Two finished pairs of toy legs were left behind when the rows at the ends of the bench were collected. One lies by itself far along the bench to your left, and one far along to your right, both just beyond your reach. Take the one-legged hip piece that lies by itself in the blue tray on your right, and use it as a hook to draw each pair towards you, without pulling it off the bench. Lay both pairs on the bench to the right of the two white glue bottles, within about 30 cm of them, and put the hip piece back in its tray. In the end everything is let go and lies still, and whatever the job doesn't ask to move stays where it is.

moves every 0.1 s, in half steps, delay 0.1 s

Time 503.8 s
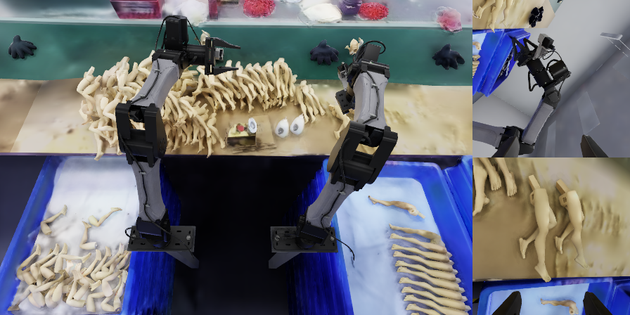C563 R601676390533590529590461518056 L503639406600507496508420559055

done
